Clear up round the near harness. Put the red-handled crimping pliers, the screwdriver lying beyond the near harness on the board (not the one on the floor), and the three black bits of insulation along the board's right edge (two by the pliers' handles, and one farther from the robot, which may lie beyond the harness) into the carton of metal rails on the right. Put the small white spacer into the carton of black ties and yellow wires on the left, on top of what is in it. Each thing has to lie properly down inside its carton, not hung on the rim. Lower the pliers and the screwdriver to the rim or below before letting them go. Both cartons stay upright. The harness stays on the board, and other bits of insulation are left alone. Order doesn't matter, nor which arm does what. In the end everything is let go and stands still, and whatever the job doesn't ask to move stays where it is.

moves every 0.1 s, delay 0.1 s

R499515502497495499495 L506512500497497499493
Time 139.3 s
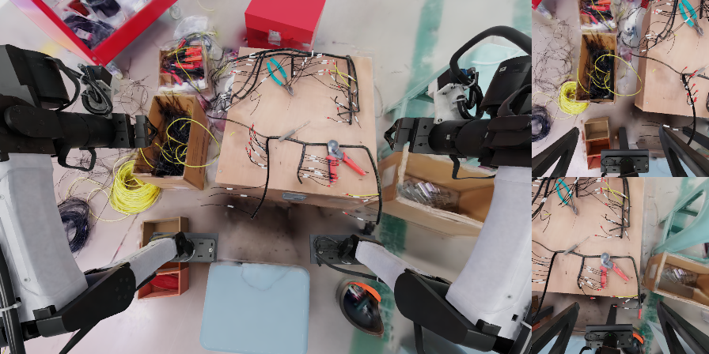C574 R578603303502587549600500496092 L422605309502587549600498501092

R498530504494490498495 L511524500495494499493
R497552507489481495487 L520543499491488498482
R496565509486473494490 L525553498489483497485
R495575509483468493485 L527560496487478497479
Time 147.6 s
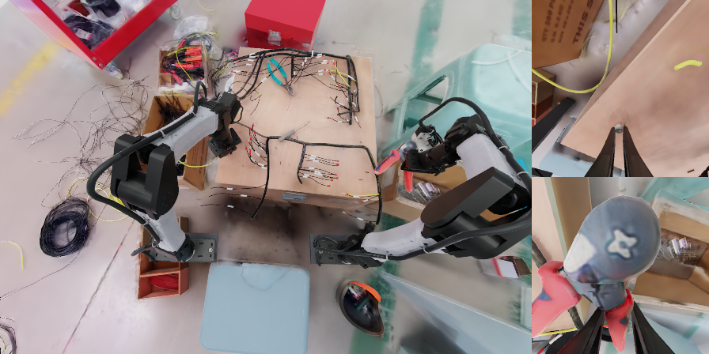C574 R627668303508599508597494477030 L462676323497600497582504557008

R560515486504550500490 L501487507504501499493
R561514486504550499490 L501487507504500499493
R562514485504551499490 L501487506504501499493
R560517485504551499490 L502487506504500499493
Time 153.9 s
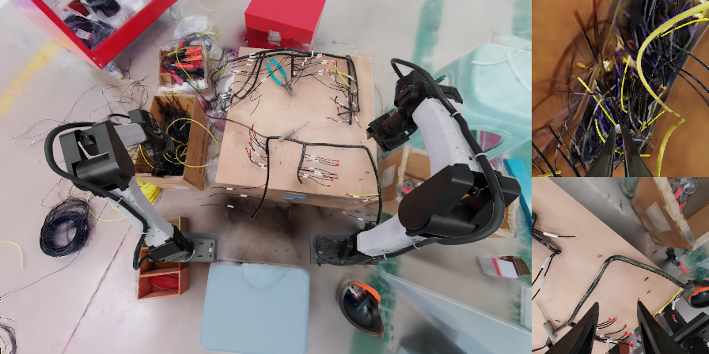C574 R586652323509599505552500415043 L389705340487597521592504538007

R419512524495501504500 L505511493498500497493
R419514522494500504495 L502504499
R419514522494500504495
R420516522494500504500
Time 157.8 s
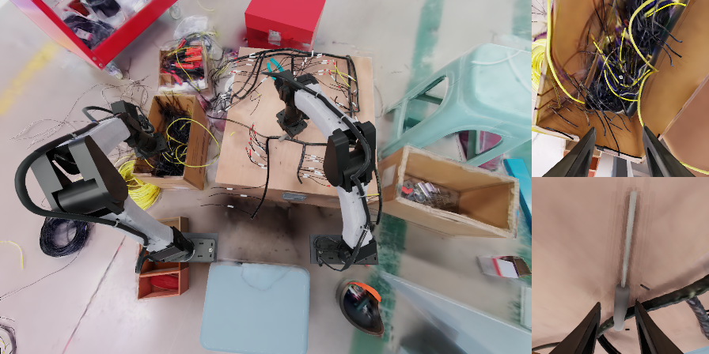C574 R520676344499600500562501422039 L394681328493599514593502538053

R503507494 L497473508506500502500
R503506495 L497479508505500502500
R503506495 L497479508505500502500
R503506495 L497479508505500502500
R502505495 L497480508505500502500
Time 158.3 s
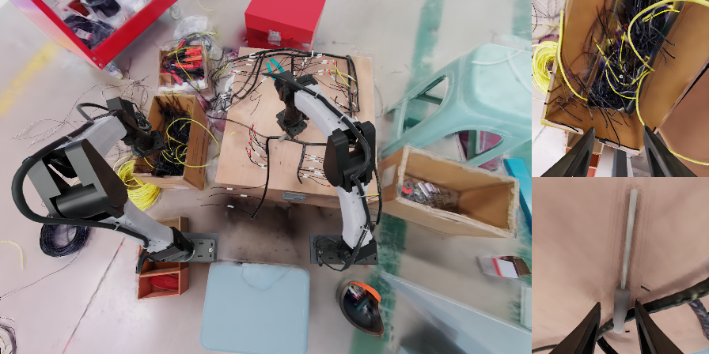C574 R520677344499600500562500422039 L394678328492599515593502538054

R502503496 L497482508505500502500
R501500498 L498489505503500501500
L500496501
hold
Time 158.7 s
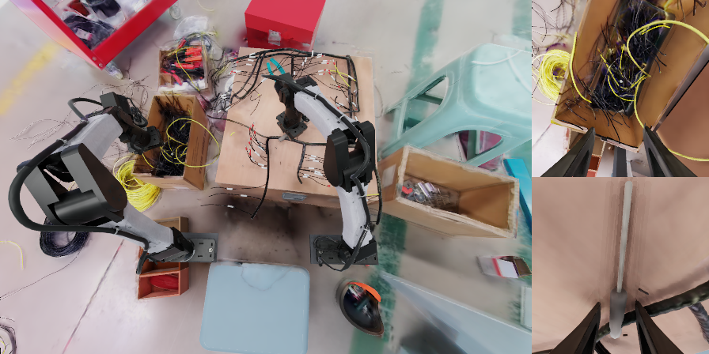C574 R521678343500600499562499422039 L393673331491598519593501538054

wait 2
R501499499
R501498499
R501498499500499500462
R501499499500499500462
R501499498499499500485
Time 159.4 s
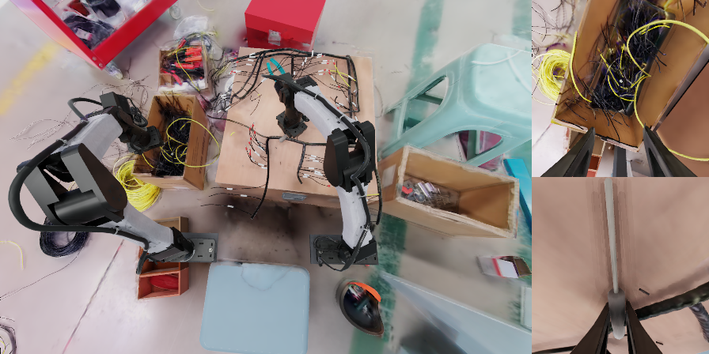C574 R520678343500600499563499422016 L393673331491598519593501538054

R501498498499500500485
R501490499499500500485
R501483499
R500474502
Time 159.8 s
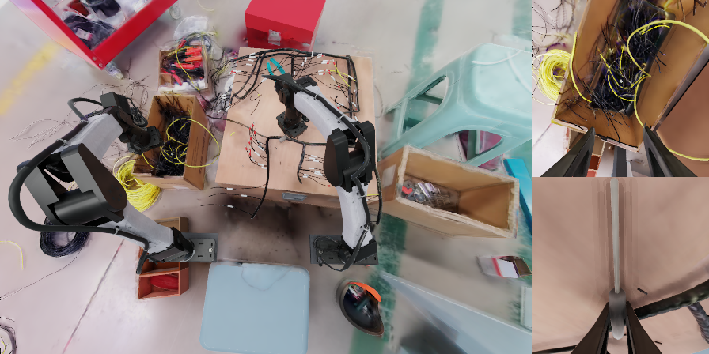C574 R521678341501600495563495422016 L393673331491598519593501538054

R497465509504500502490
R495469512506500502490
R496478511506500502490
R497484509505500502490
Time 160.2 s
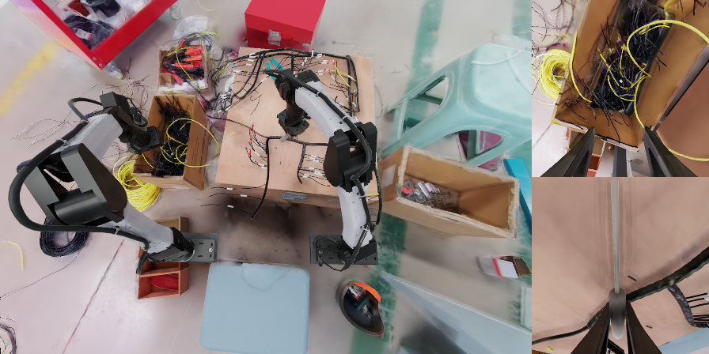C574 R521673341501600495563495422016 L393673331491598519593501538054

R497485508504500502490
R497485508504500502490
R497485509505500502490
R497488507504500502490
R499490504
